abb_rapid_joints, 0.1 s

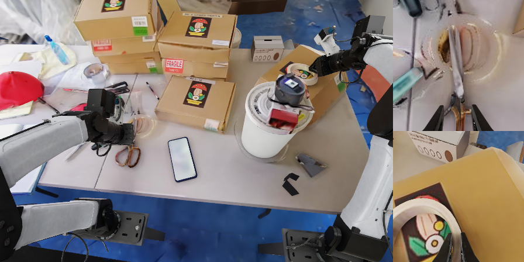R joints -11 136 118 -37 -23 -29, 596 -344 105, 59 29 -75, 43 -90 -1, 13. L joints 3 76 37 -30 -1 -3, 274 317 49, 37 3 -93, 10 -100 0, 36. Camera -26 11 621, 51 10 -85, 10 -99 -5
T_ROB_R: MoveAbsJ [-10.7,135.6,118.2,-37.3,-23.0,-28.7], vmax, fine, tool0;
T_ROB_R: g_MoveTo 12.8;
T_ROB_L: MoveAbsJ [3.0,75.6,36.9,-29.6,-0.7,-2.7], vmax, fine, tool0;
T_ROB_L: g_MoveTo 35.6;

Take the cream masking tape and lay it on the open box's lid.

T_ROB_R: MoveAbsJ [-10.7,135.8,119.4,-39.2,-22.9,-28.7], vmax, fine, tool0;
T_ROB_R: g_MoveTo 32.5;
T_ROB_L: MoveAbsJ [3.0,81.5,33.7,-17.6,-0.5,-1.7], vmax, fine, tool0;
T_ROB_L: g_MoveTo 35.7;
